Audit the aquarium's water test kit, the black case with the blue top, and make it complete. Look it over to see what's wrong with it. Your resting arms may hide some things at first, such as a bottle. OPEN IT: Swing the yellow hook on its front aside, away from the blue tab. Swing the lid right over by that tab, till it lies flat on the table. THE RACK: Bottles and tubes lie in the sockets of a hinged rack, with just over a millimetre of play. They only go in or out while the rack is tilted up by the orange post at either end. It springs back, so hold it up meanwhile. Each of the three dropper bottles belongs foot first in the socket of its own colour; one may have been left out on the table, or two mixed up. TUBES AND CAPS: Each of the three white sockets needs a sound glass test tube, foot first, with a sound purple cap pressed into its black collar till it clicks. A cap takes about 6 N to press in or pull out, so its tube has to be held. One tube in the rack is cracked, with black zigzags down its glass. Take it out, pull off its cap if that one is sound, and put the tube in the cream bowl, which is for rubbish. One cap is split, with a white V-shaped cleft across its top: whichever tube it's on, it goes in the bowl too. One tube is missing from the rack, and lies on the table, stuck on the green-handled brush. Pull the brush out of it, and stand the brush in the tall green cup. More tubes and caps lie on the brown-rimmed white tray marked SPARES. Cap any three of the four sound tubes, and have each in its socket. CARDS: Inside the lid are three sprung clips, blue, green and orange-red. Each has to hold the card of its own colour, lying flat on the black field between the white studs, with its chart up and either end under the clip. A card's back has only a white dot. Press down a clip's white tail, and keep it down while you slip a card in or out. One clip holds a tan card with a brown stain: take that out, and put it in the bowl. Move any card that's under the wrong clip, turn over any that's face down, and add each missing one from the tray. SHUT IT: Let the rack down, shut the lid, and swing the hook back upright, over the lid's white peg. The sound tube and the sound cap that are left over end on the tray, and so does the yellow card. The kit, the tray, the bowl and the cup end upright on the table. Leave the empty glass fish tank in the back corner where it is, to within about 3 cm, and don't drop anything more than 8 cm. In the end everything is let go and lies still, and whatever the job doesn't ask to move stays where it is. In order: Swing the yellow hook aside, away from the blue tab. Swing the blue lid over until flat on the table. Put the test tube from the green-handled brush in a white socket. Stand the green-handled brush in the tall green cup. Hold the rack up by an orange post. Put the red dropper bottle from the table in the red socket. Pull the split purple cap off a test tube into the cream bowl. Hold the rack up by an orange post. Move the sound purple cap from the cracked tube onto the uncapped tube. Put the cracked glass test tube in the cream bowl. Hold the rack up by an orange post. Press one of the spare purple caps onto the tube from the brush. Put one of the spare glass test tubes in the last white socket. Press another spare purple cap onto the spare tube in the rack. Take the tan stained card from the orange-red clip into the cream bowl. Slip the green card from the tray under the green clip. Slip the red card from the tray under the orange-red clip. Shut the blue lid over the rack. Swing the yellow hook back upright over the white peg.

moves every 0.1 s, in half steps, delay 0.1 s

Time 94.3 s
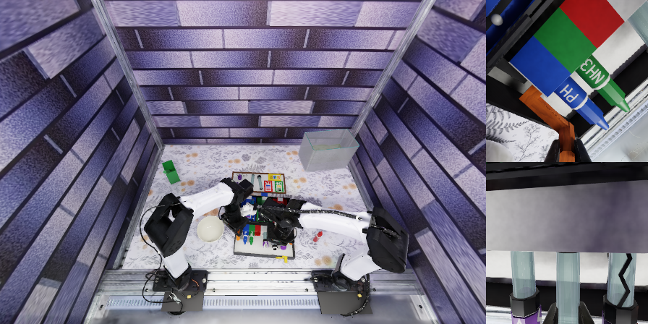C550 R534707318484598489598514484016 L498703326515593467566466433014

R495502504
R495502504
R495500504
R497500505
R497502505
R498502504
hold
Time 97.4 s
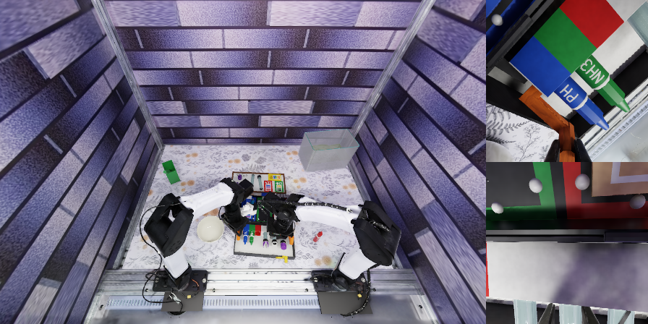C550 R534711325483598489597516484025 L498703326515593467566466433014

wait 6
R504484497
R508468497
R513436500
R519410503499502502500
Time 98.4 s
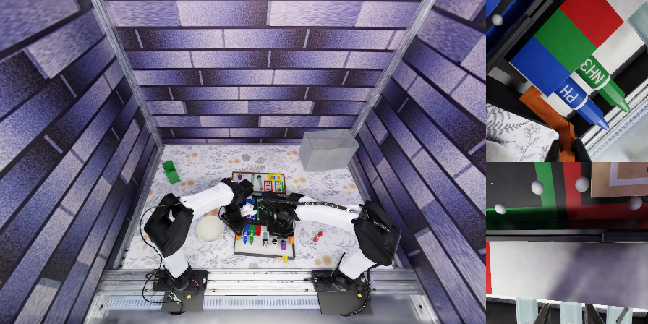C550 R534709326483598488598515484027 L498703326515593467566466433014

R538396499495516504500
R560400493488530505500
R578418484479538505500
R582428481475544505500
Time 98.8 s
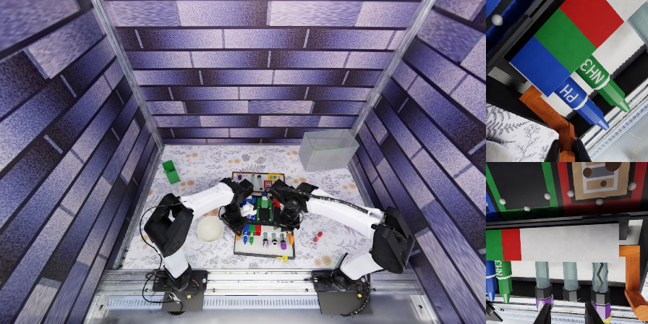C550 R541694329477597490594519472027 L498703326515593467566466433014

R576438478474544507500
R572442478474544507500
R570450477475544510513
R567454478475544510513
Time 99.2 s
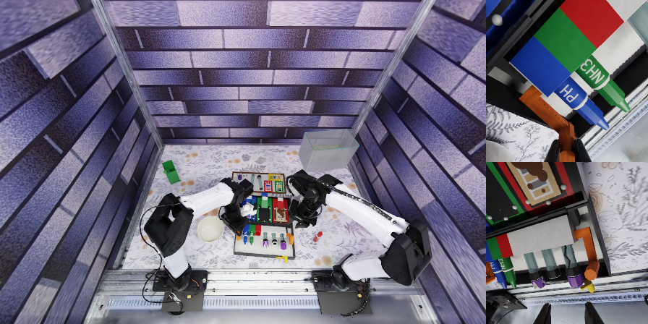C550 R552687329471595486585519451030 L498703326515593467566466433014

R567460478477544511508
R564466476477544511500
R563474478476542512500
R561480477478540513500
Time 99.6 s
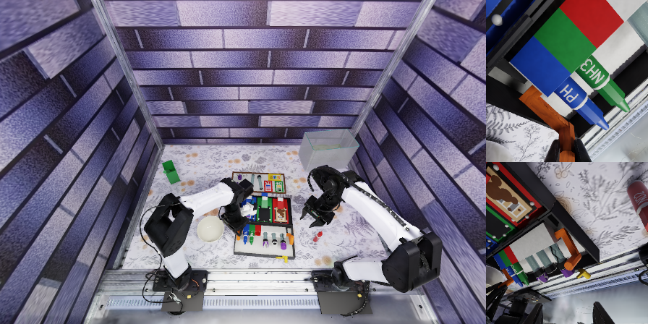C550 R565682330462592486566516426040 L498703326515593467566466433014

R561490477478538513500
R558496474478538513500
R558506474475538514500
R556512475475536514500
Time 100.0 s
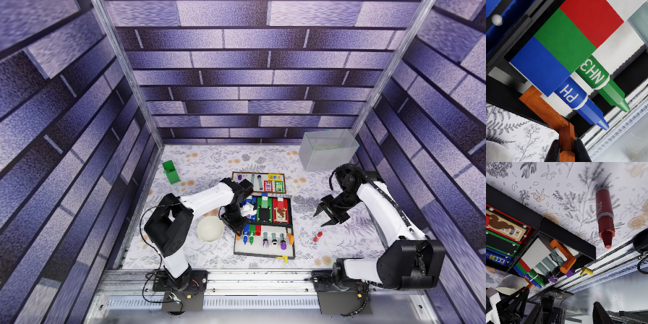C550 R578681331454588489544512411040 L498703326515593467566466433014

R549518475477532515500
R539522477478528513500
R529520479482522513500
R514512482486514511500
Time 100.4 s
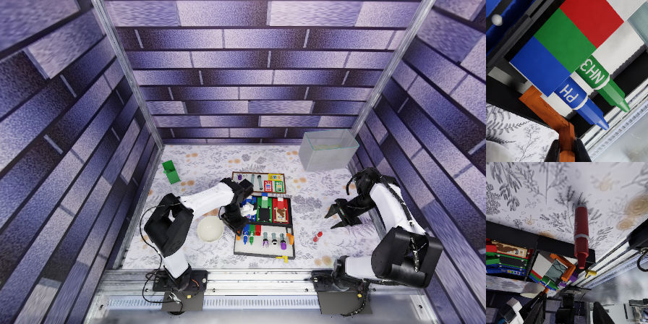C550 R587685330448585491525505403040 L498703326515593467566466433014

R500514482488508510500
R491516482491506509500
R489520483492506507500
R490520488493506505500
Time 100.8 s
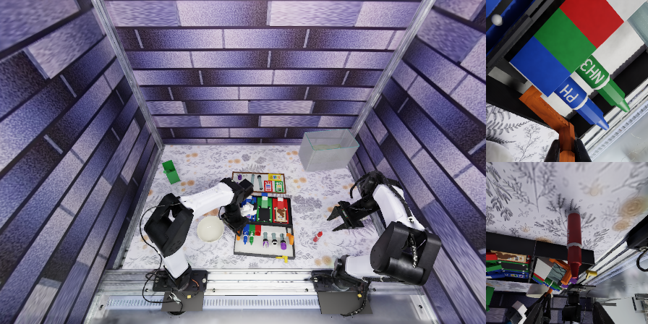C550 R588688328446583490521502402040 L498703326515593467566466433014

R490518493495506504500
R492518494495508504500
R492518494493508505500
R492512494494508504500
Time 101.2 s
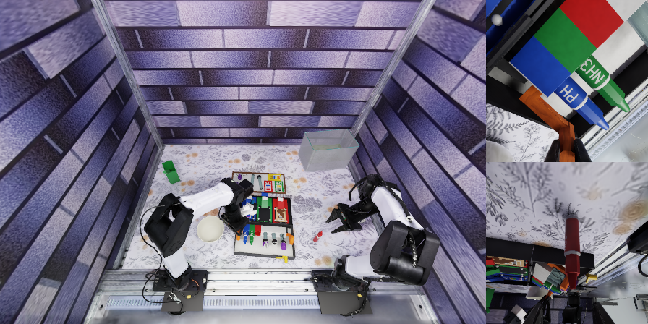C550 R588691328445583490521502402040 L498703326515593467566466433014

R492506494494506504500
R492502494494506504500
R491500491494506504500
R491500491494504504500
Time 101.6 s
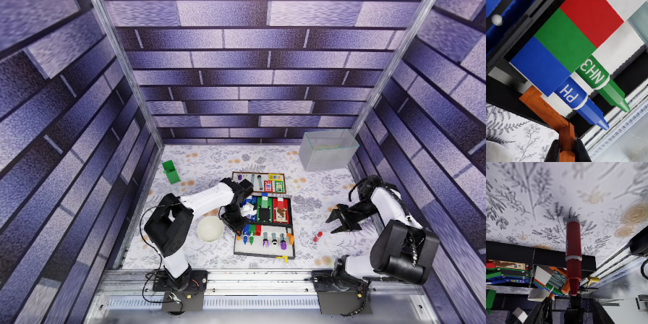C550 R588692328445583491520502402040 L498703326515593467566466433014

R491500491494504504500
R491500491495504504500
R495498493
R496498494
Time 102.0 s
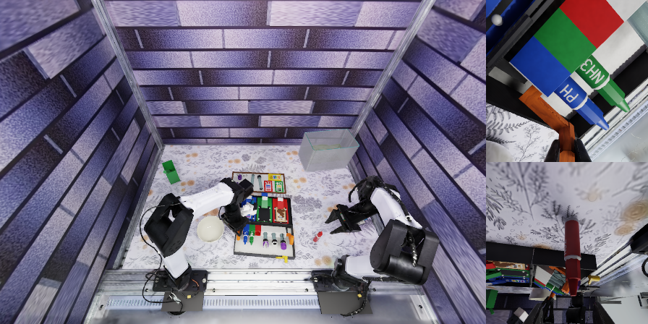C550 R587692328444582490518501402040 L498703326515593467566466433014

R497496496
R497496496
R500498496
R499498497
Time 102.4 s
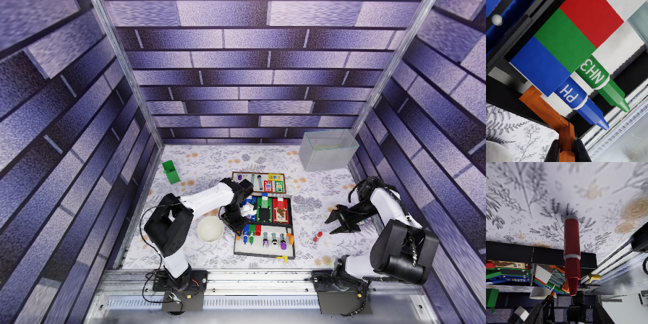C550 R587692328443582490517500402040 L498703326515593467566466433014

hold
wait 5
R496506498
R491514495
R484526492
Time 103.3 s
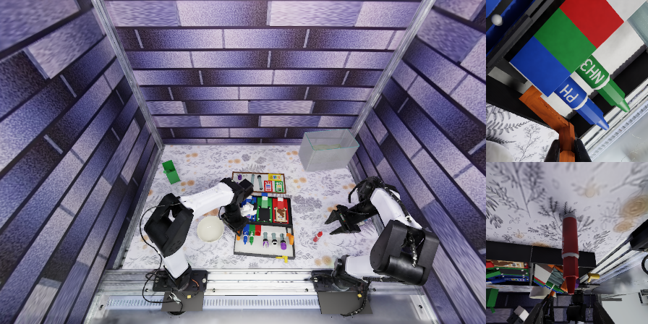C550 R587692326443581490517499401040 L498703326515593467566466433014

R481534497
R484528505
R487526512506500496500
R488524514506500496500
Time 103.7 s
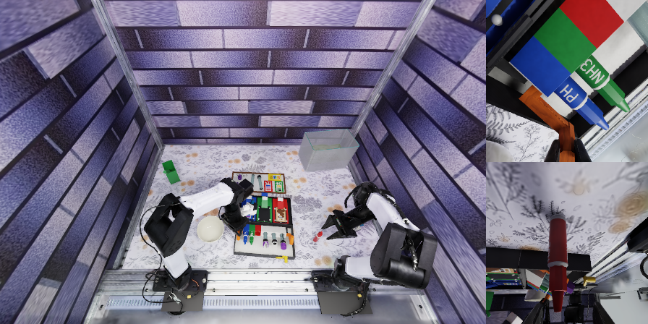C550 R584696324442581488517497402040 L498703326515593467566466433014

R487526512505500498500
R491520513505500498500
R494518515507502499500
R493516514508500497500
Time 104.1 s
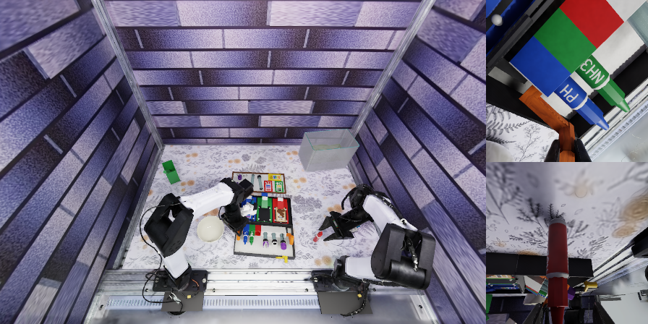C550 R582699324443581488517498402040 L498703326515593467566466433014

R491518513505500498500
R489518512505500498500
R491516513505500498500
R495512511
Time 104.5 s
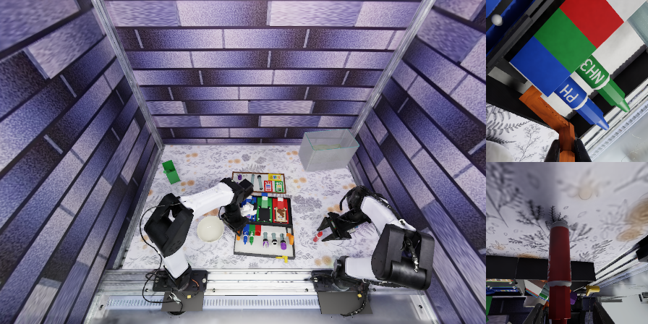C550 R580701324443581488517498402040 L498703326515593467566466433014

R498508513505500498500
R500506513505500498500
R499504511
R499504511
